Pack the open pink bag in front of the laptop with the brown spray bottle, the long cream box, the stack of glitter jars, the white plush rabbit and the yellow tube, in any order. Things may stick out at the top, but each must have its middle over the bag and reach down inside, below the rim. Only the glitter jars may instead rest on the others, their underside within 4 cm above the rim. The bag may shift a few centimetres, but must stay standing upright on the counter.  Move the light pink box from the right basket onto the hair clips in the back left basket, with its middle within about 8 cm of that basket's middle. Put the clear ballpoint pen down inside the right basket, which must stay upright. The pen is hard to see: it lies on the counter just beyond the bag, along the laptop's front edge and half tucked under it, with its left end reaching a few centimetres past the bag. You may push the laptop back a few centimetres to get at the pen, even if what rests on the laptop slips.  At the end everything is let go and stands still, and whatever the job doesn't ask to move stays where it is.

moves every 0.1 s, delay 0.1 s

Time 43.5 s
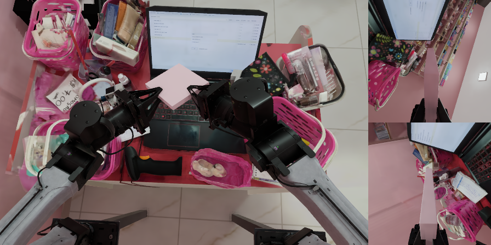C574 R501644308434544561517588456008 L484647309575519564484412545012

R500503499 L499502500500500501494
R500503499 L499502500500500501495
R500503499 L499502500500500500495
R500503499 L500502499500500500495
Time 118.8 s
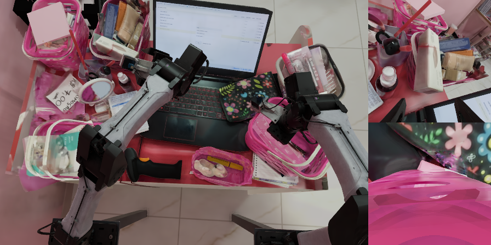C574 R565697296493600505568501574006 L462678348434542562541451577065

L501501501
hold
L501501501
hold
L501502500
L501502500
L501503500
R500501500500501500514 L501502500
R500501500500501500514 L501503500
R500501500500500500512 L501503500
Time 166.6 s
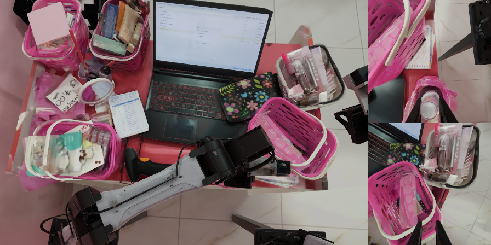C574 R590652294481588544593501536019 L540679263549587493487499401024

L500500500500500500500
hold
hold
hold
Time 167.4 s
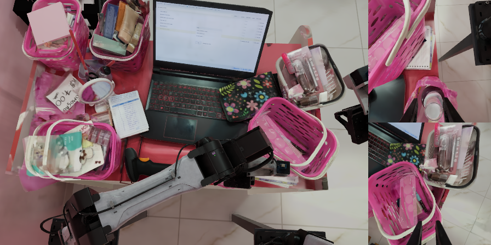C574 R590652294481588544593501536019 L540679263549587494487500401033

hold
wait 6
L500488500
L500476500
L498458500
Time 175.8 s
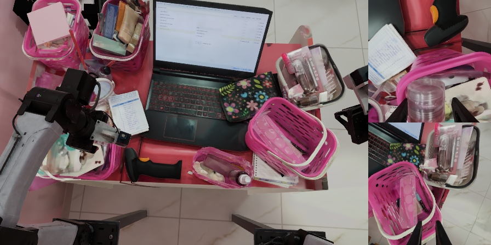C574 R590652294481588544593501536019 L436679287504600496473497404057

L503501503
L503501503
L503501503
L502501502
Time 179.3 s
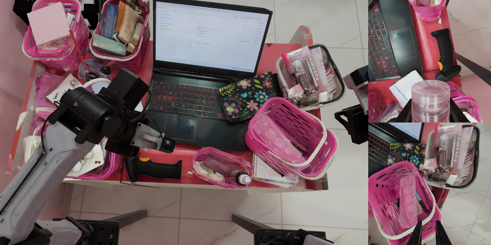C574 R590652294481588544593501536019 L470662282518598500468506405043

L539495495498499492500
L539496495498498492500
L540497495498497491500
L548496494498497490500
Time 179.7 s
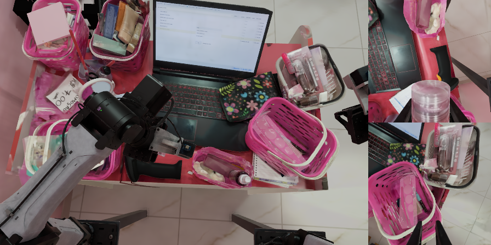C574 R590652294481588544593501536019 L481662278521598497468504405043

L541496496498498491500
L542497495498498490500
L543498495497497490500
L549498493496497490500
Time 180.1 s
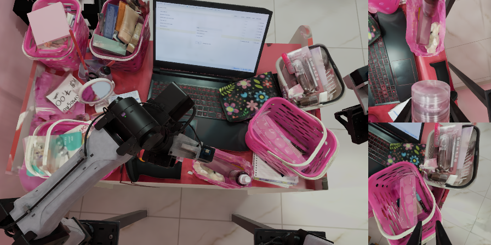C574 R590652294481588544593501536019 L492663275525597494469502405043

L542497495497498491500
L542498494497498490500
L541498494497497490500
L543498494497497490500
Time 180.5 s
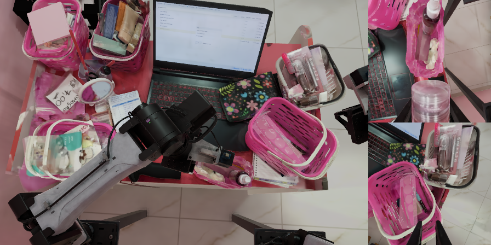C574 R590652294481588544593501536019 L503664271529595490470500405043

L542498495497498490500
L531497498498498492500
L522501501499498493500
L518504502499499493500
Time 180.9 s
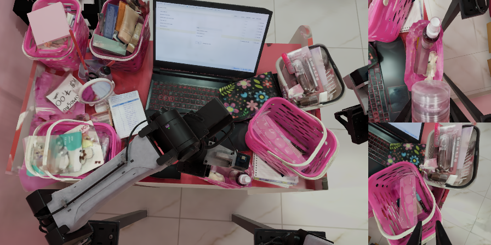C574 R590652294481588544593501536019 L511666268532594488472497404043

L517507502499500493500
L515510500499500494500
L514508500500500495500
L514507500500500495500
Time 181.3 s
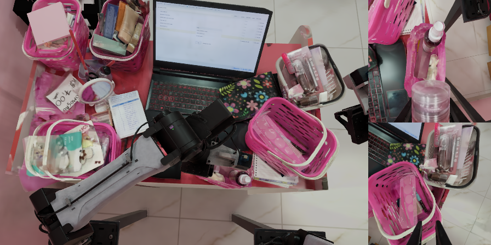C574 R590652294481588544593501536019 L513669268534593487473497404043

L514505501500500494500
L514506501500500494500
L512505501500500495500
L512501501500501494500
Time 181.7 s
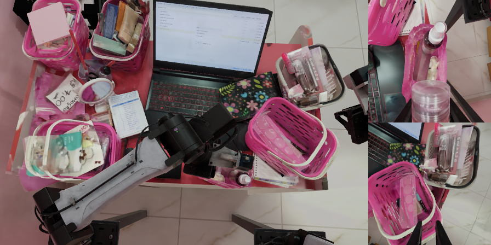C574 R590652294481588544593501536019 L515671268534593487473496404043

L510499501500501495500
L509498502500501495500
L508499501500501496500
L508499501500501496500
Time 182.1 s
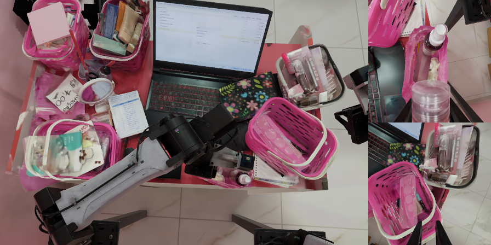C574 R590652294481588544593501536019 L516672268535593487473497404043

L508498501500501496500
L507499501500501496500
L505500501
L503500501
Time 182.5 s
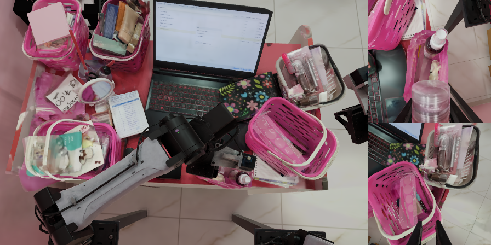C574 R590652294481588544593501536019 L517671268538592487473498404043

hold
hold
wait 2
L500509502
L501518503
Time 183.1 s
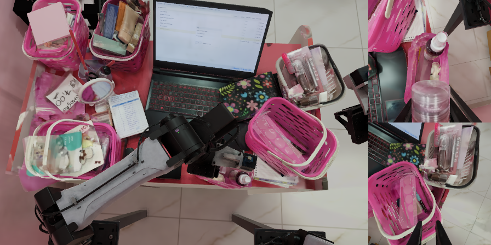C574 R590652294481588544593501536019 L518671268539591487473498404043

L501523503
L501521503
L503515503
L503508503
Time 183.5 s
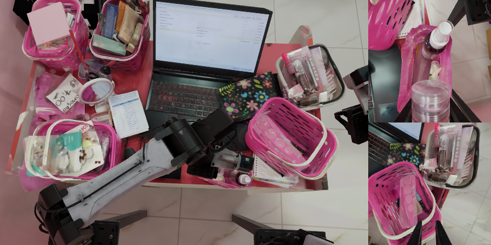C574 R590652294481588544593501536019 L517678268537592485473496404043

L503505503
L503504503
L501506502
L501506501
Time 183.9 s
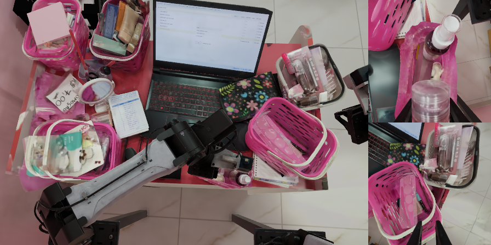C574 R590652294481588544593501536019 L518682268538592486473496404043

L501506501
L501505501
L500503501
hold
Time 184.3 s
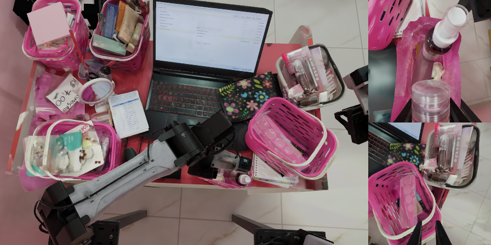C574 R590652294481588544593501536019 L518685268538592486473496404043

L501497501
L500497501
L500497501
L500497501
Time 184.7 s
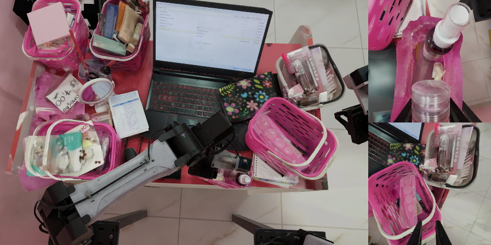C574 R590652294481588544593501536019 L518685268538591486472497404043

L500497500
L500497500
L500497500
L500497500
L500497500
L500497500
L500497500
L500497500
L500498500
L499498501
L499498501
L500498500
L500498500
L500498500
L500498500
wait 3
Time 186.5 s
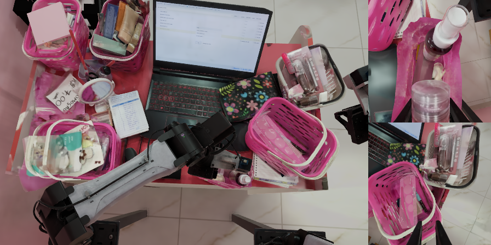C574 R590652294481588544593501536019 L518685268538591486472498404043

hold
L500503500
L500506501
L499509501
L499512500
L500510500
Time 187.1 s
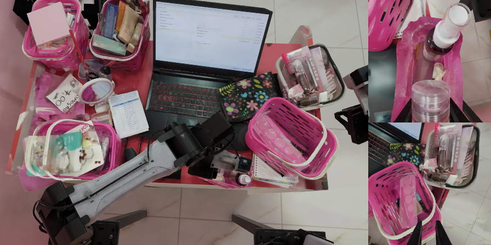C574 R590652294481588544593501536019 L518686268538591486472497404043

L501509501
L501509501
L500512501
L500513501
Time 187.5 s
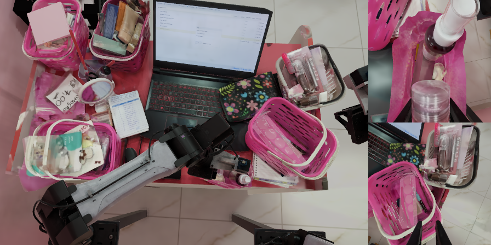C574 R590652294481588544593501536019 L518688268538591486472497404043

L501509501
L501510501
L501511501
L500513501
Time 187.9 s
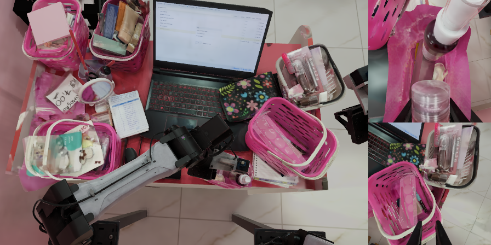C574 R590652294481588544593501536019 L518690268539591487472498404043

L501514501
L500513501
L500510501
L500508501
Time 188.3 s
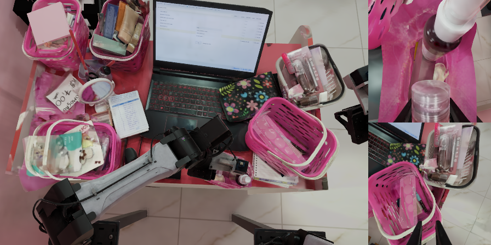C574 R590652294481588544593501536019 L518692268539591487472498404043

L500507500
L499508500
L499508500
L499507500
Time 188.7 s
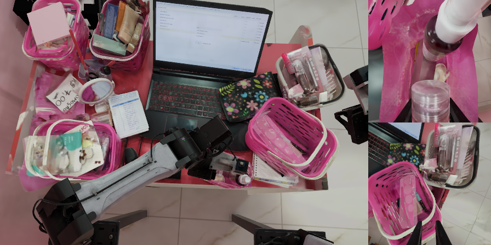C574 R590652294481588544593501536019 L518692268539591487472499404043

L499506500
L499506500
L499506500
L499506499
L499506499
L499505500
L498505499
L498505499
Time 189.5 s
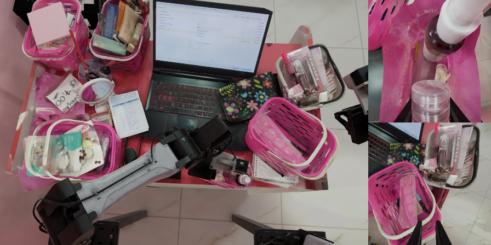C574 R590652294481588544593501536019 L518693268540591487472499404043

L498503499
L498503499
L499503499
L498502499
L500500500500500500500
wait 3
L500500500500500500514
L500500500500500500505
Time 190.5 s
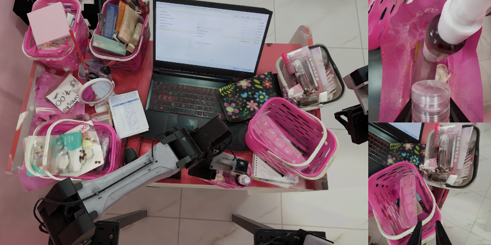C574 R590652294481588544593501536019 L518693268540591487472499404044

hold
L497503501
L497502501
L497502501
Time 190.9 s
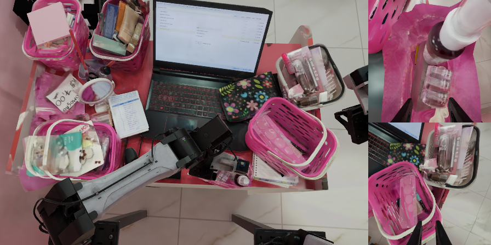C574 R590652294481588544593501536019 L519693268541590487471499404048

L497502501
L497502501
L497502501
L498501500
L498501500
L498501500
L498501499
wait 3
L499496499500500501495
L499491500500500501495
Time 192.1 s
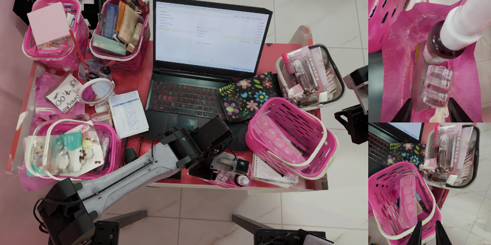C574 R590652294481588544593501536019 L519693268541590487471499404047

L500478500500500500492
L504463500500500498495
L508449501501501496500
L500500500500500500500
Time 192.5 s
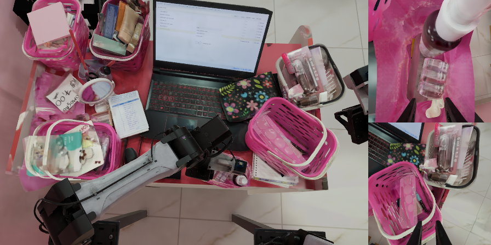C574 R590652294481588544593501536019 L515691268534593486473496404039

L500500500
L498507498
L510487504502500495500
L514481506503501492500
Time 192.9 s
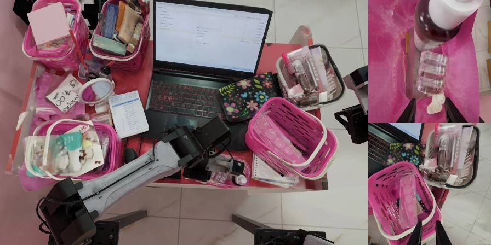C574 R590652294481588544593501536019 L512694267528595485474492404039

L515481506503501492500
L515481506503501492500
L516477506503501492500
L517475506503501492500
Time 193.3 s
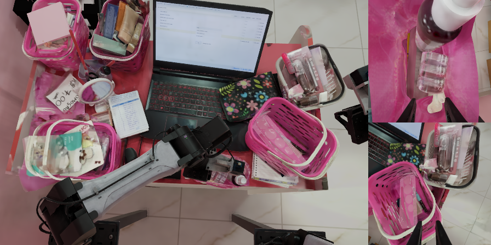C574 R590652294481588544593501536019 L513692267529595486474493404039

L514477504501501494500
L511481501500501496500
L510482500499501497500
L509482499
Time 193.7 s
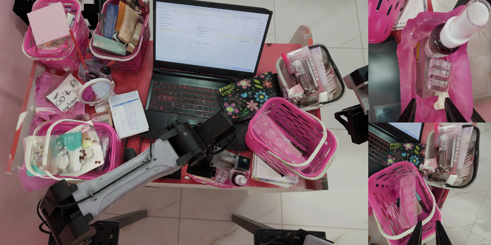C574 R590652294481588544593501536019 L516686269533594488474497404039

L508477498
L506471497
L504461496
L502454495
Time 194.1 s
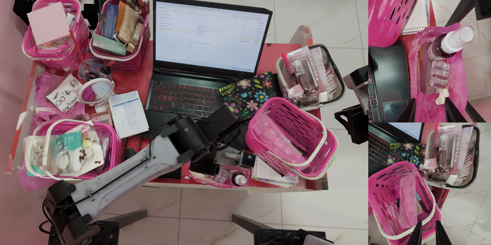C574 R590652294481588544593501536019 L518679270534594489474498404039

L495452496498496499500
L487455496498490499500
L478470497498483500500
L472478501499478499500
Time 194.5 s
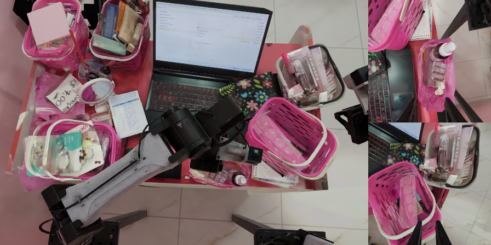C574 R590652294481588544593501536019 L518666271535593491478498402039

L469476505502475496500
L471472509505473493500
L476471512507472491500
L479474513507472490500
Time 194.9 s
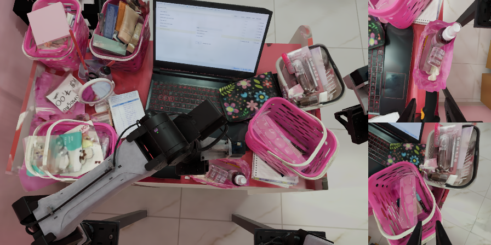C574 R590652294481588544593501536019 L507663270533594498501497400039

L479477514506472491500
L479478515506472491500
L480478515507473491500
L482479513507476492500
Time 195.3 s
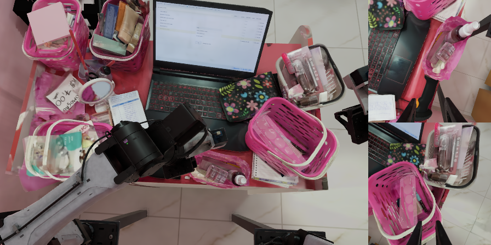C574 R590652294481588544593501536019 L499659273534593510527500404039

L485479512506479492500
L492482510505486493500
L493485509505488493500
L494487508505490494500
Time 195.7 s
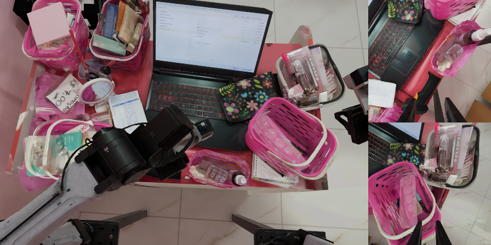C574 R590652294481588544593501536019 L494656274534592519544502410039

L493485507505490494500
L493483508506490493500
L492483507506490493500
L492484507506490494500
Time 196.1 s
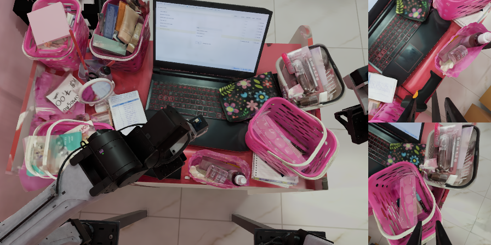C574 R590652294481588544593501536019 L492656275532592522552503415039

L495485507505492494500
L498486506505495494500
L499488505504497494500
L500488504504498495500
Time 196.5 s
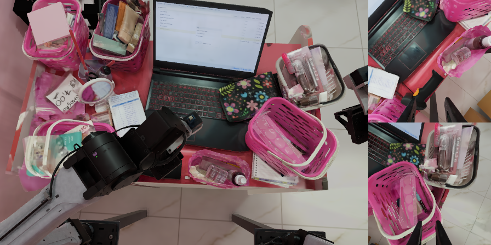C574 R590652294481588544593501536019 L490655276531591525557503418039

L500488504505499495500
L501487504505499495500
L501488503504499495500
L501492503503499496500
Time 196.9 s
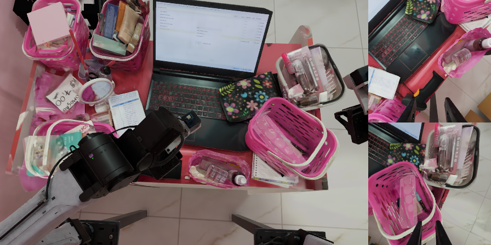C574 R590652294481588544593501536019 L490653276533590528558503419039

L501497502
L501501501
L501502501
hold
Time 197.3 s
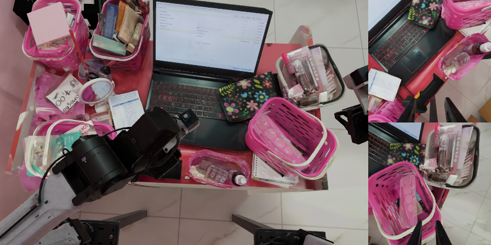C574 R590652294481588544593501536019 L490652277536589530559504419039

hold
hold
hold
hold
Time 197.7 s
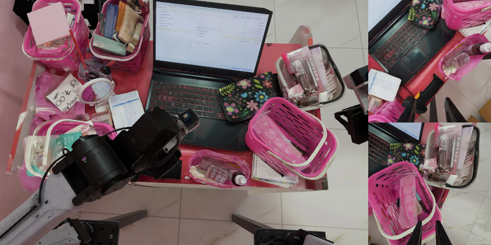C574 R590652294481588544593501536019 L490652277536588530559504419039

hold
hold
hold
hold
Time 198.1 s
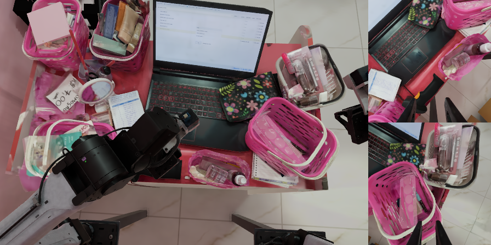C574 R590652294481588544593501536019 L490652277536588530559504419039

hold
hold
hold
hold
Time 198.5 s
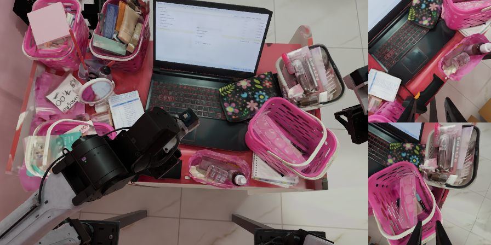C574 R590652294481588544593501536019 L490652277536588530559504419039

done
